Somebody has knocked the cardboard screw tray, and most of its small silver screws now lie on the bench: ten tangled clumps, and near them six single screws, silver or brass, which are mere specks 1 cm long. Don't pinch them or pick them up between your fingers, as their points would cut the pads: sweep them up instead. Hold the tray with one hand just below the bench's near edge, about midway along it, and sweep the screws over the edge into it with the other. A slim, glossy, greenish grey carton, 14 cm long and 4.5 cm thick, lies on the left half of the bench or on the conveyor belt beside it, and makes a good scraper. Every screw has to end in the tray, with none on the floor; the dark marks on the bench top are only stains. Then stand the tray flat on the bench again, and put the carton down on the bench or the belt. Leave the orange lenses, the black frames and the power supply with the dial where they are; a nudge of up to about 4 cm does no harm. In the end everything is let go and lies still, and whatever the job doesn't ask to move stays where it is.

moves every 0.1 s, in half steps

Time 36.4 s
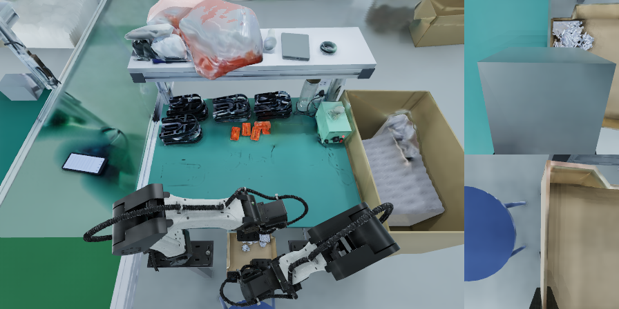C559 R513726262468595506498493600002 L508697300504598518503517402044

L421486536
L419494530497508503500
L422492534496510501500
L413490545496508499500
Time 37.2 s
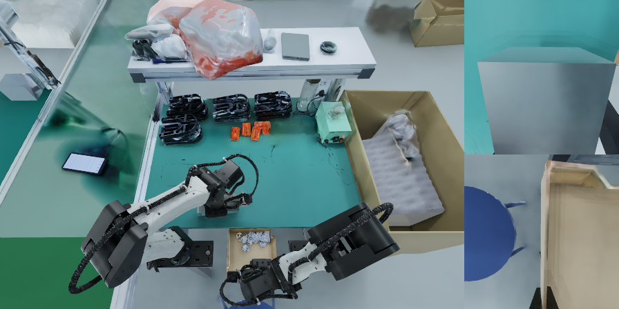C559 R513726262468595506498493600002 L483697315501600509509509401044

L415498530490518501500
L420500526490518501500
L445498517492518500500
L455492518495518497500
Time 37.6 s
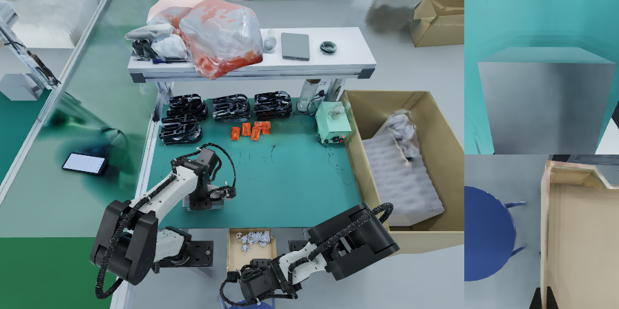C559 R513726262468595506498493600002 L471699318499600501506501400044

L465486522501516496500
L461484525503510495500
L467484522503510495500
L472484520503510497500
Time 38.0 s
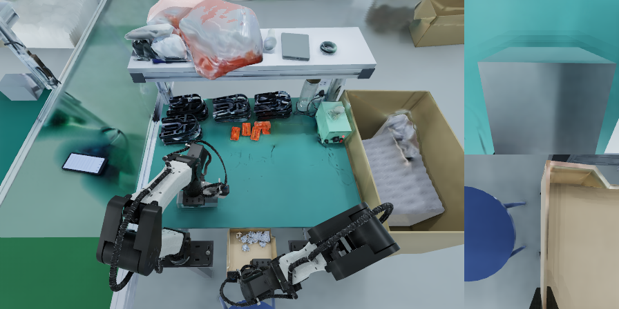C559 R513726262468595507498493600002 L466699321500600498504498400044

L476484517503508497500
L479484514505506496500
L479484514505506496500
L479484514505504496500
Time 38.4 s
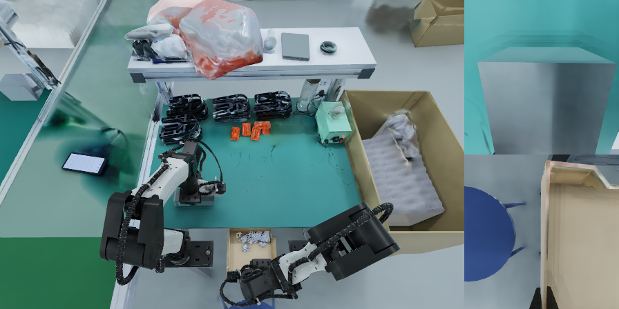C559 R513726262468594507498493600002 L463699323500600497502497400044

L479484516505504496500
L483482513506504498500
L488482509506504498500
L491482506508502498500
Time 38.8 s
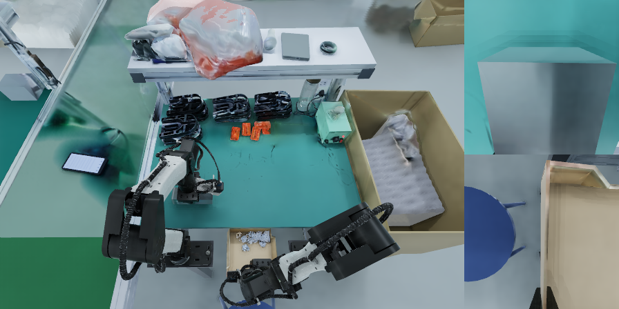C559 R513726262468594507498493600002 L462699324501600496501496400044

L491484505506502498500
L491484505506500498500
L491484505506500498500
L493484504506500498500
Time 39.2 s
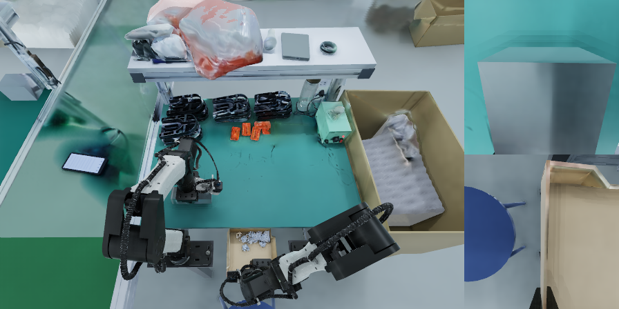C559 R513726262468594507498493600002 L461699324501600497501497400044

L499486502
L500490500
L500494500
hold
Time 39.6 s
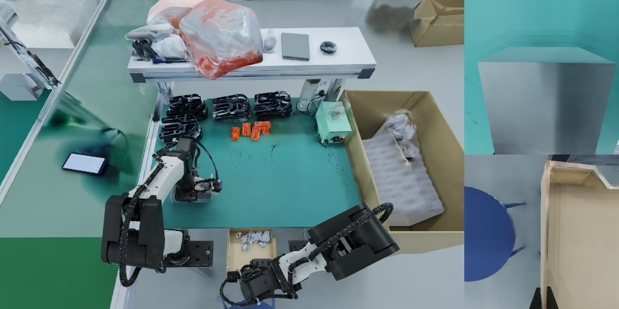C559 R513726262468594507498493600002 L460697325501600499500499400044

hold
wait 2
R500498492 L500508500
R500498484 L500516500
R501496465 L500534500
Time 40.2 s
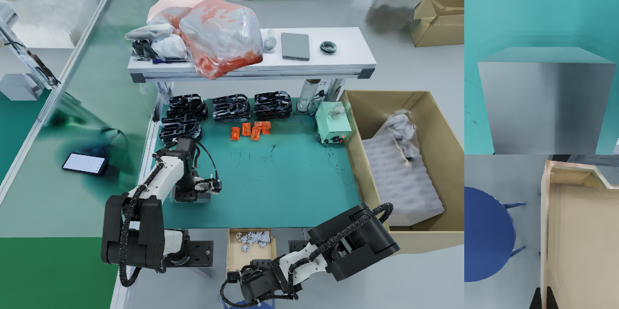C559 R513725261467594507498492600002 L460697325501600499500499400044

R497496445 L500552500
R497484445 L500560500
R499472457 L500562500
R502448483501508498500 L501546504
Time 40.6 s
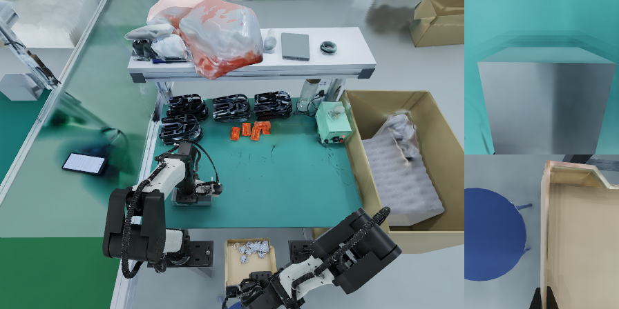C559 R513723252467594505496493600002 L460703324501600498500498400044

R505424496504508499500 L501536504
R503404503504506501500 L501530502
R505424505 L499528498
R513436511507502496500 L500528494
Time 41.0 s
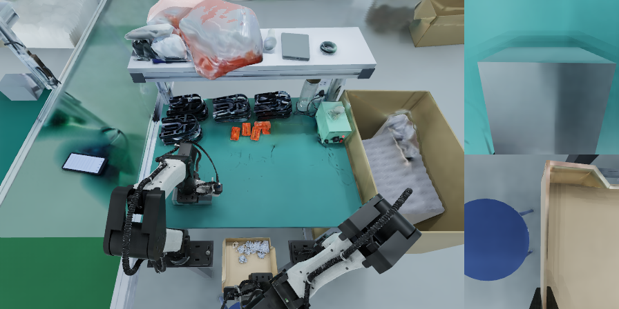C559 R511711251464593506498493600002 L461704325502600500500500400044

R519440516511502493500 L500526494
R517428516510502497500 L500526492498500501540
R508418512507502502500 L500524492498500501540
R510416530 L500524492496500501522
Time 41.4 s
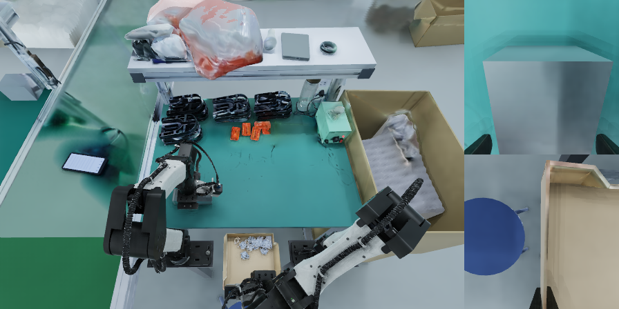C559 R512701253464593509499490600002 L461705325502600500500500400083

R515420548506502498500 L500520492
R515436546505500496500 L499512498
R517454553505498495500 L500498500
R519470555505494495500 L500486500
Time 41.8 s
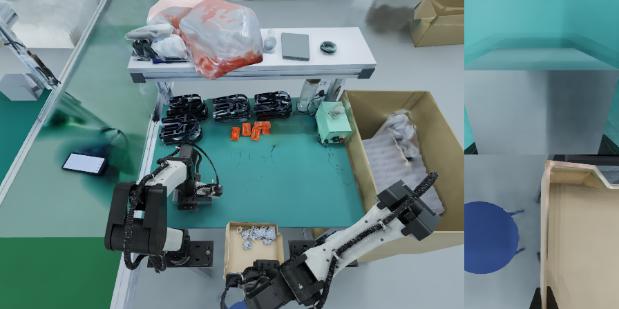C559 R513692260464593512503489599002 L460707325502600499500499400083

R523480570503492495500 L498458501
R527490576501490496500 L496430501
R534504580500488494500 L495404504
R532510556500484492500 L494414500
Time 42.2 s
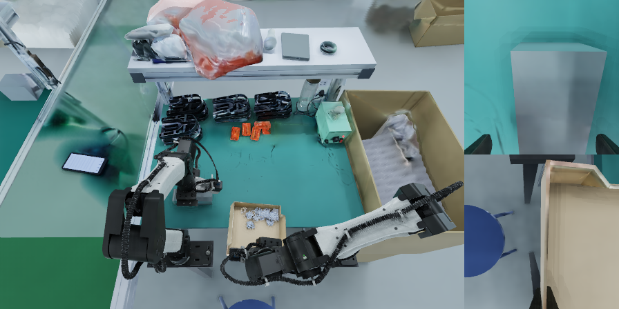C559 R515690275464592516508486599002 L461699327502600502501502400083

R528508548498482492500 L480420489494500502509
R522506552495480495500 L471422483490500501509
R522506565493482498500 L462410492492502500505
R518504545494480500500 L473422493496504501500
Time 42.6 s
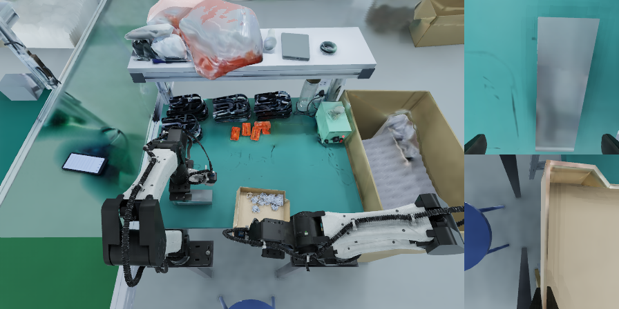C559 R519690288468593517510485598002 L456689330502600502503502400092

R513504532494476500500 L483442484494506500500
R508504531494474502500 L490460478492506500500
R509504549493478504500 L493468481494504500500
R509506562495480505500 L494472487
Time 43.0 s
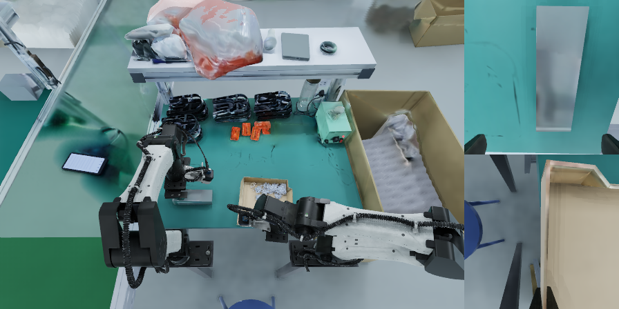C559 R523691298470594516509486599002 L455685329502600500501500400092

R502506562496478507500 L497476488
R491506536494476510500 L497476490
R479512531497474513500 L500476492
R469518531499476519500 L500476492
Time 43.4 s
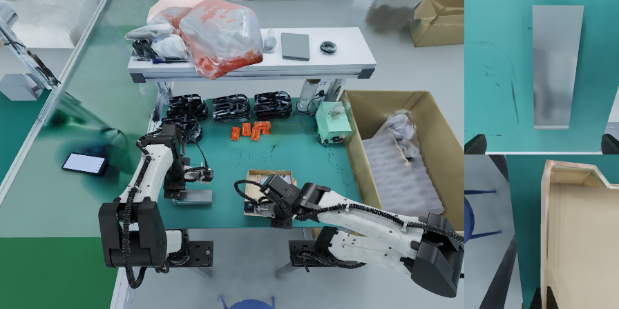C559 R528694306475596513506488599002 L454684328502600499501499400092

R467534530499480521500 L498480492
R468542527501484520500 L500488492
R462538514504484522500 L500494494
R458530512504486524500
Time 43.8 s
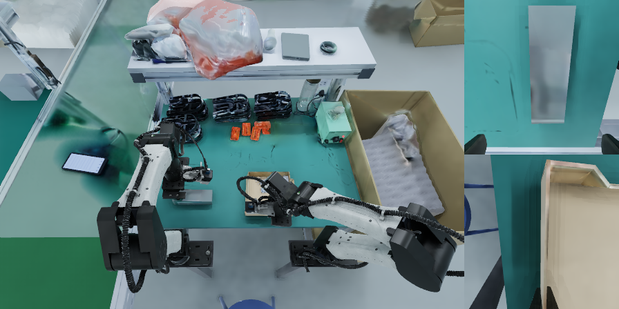C559 R529703309476597510503490600002 L454682327502600499501499400092

R456516512504488524500
R458508512504490524500
R462502506502490522500
R467498501501492520499
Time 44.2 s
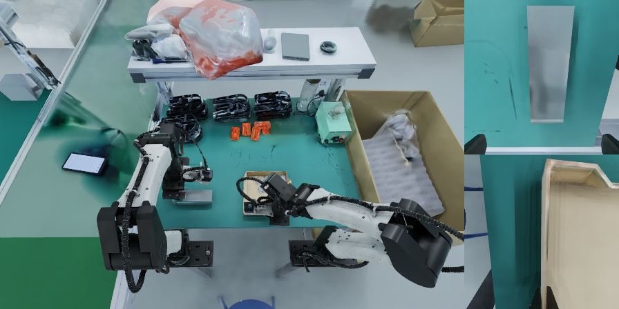C559 R528706310473596511502489599002 L454682327502600499501499400092

R467496501501492518524
R469496500500492516524
R470496498500492516516
R476498494497492513500
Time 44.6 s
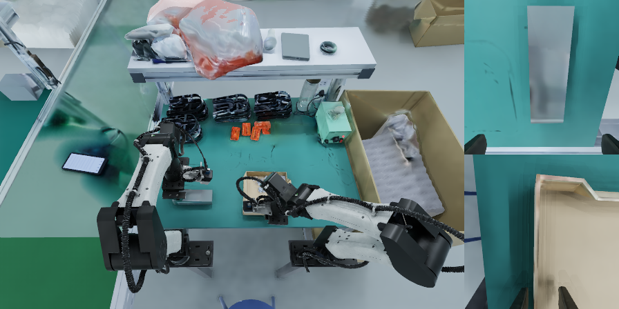C559 R526705312470594514502486599025 L454682327502600499501499400092

R481500491495492512500
R487500489494494510500
R493500489495496505518
R496500493497498503518
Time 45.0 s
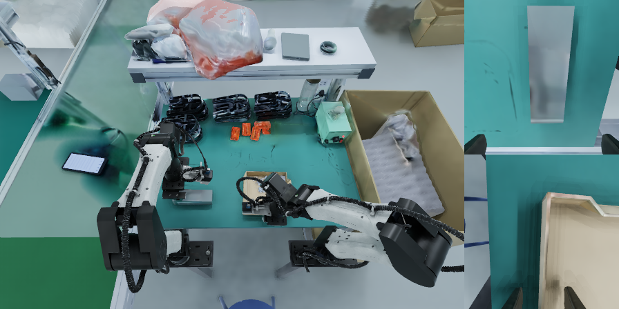C559 R524705311466593511499488599038 L454682327502600499501499400092

R497488497498500501509
R500478500
R502456499
R502434501
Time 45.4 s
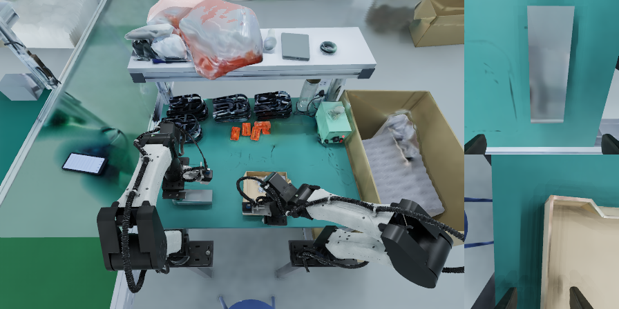C559 R524703310465593511499488599043 L454682327502600499501499400092

R504418501500500500516
R511424495499502496516
R519444486496502493508
R527458484494502491527
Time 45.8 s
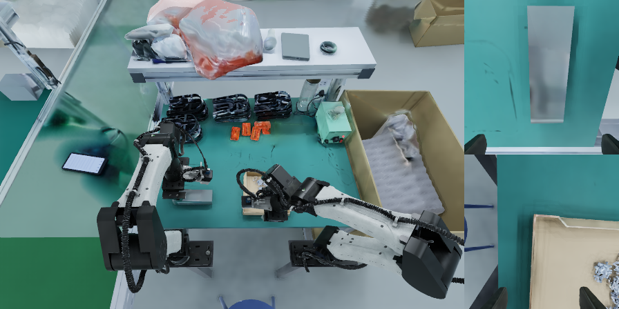C559 R522693311462592512499486599065 L454682327502600499501499400092

R527464484494502491527
R523462487496502493514
R518462491496502495500
R517466493
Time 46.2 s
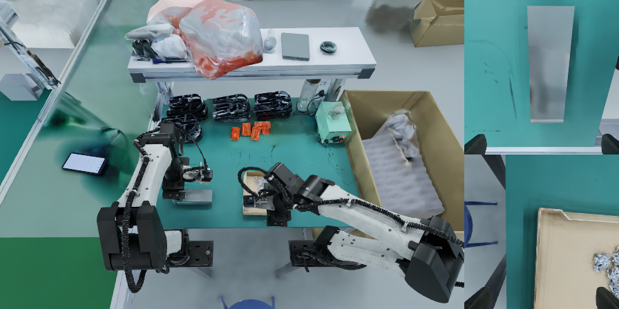C559 R524689310464593511498488599085 L454682327502600499501499400092

R517472493
R517472493499502496510
R515468494499502496510
R514466496499502498505
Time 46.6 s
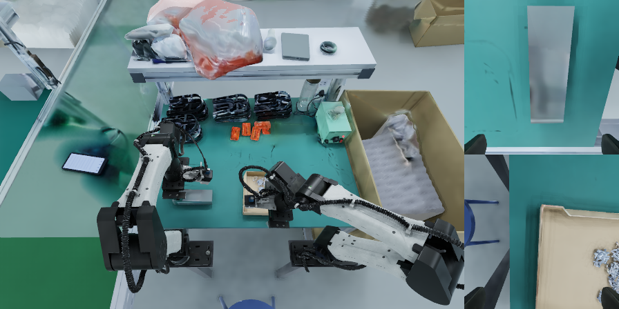C559 R525687309464593510498488599094 L454682327502600499501499400092

R512472499
R512478497
R512482497
R510482497
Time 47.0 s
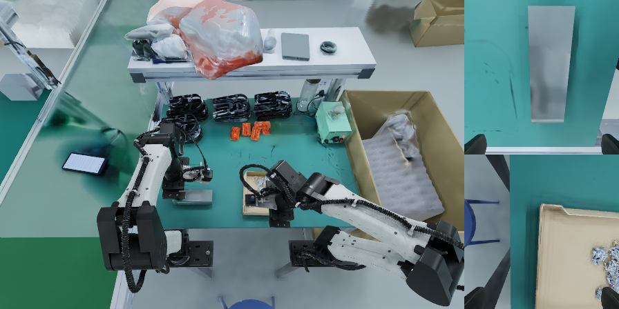C559 R525686309464593510498489599094 L454682327502600499501499400092

R508482498
R508482498
R508484500
R508492498
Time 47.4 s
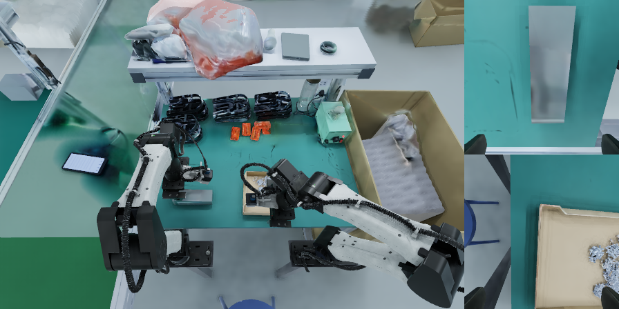C559 R526684309464593511499488599094 L454682327502600499501499400092

R506498498
hold
hold
hold
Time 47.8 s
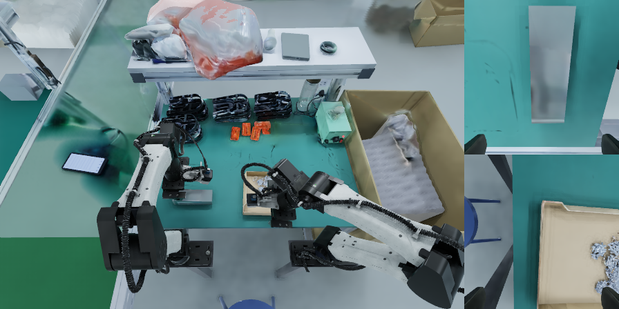C559 R526684309465593510499489599094 L454682327502600499501499400092

hold
hold
hold
hold
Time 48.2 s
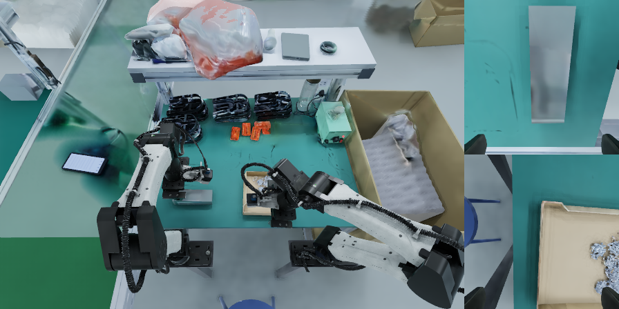C559 R526684309465593510499489599094 L454682327502600499501499400092

hold
hold
hold
hold
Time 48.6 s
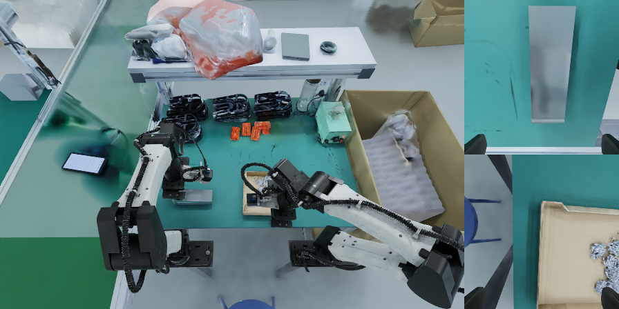C559 R526684309465593510499489599094 L454682327502600499501499400092

hold
hold
hold
hold
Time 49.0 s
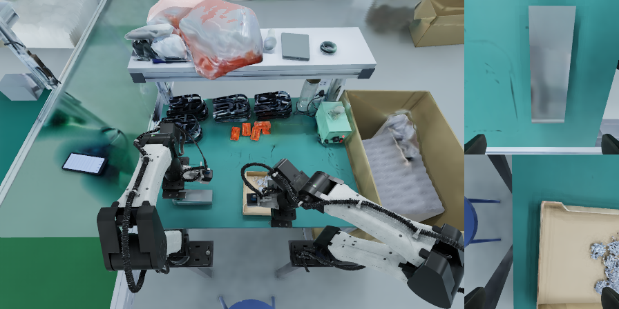C559 R526684309465593510499489599094 L454682327502600499501499400092

done
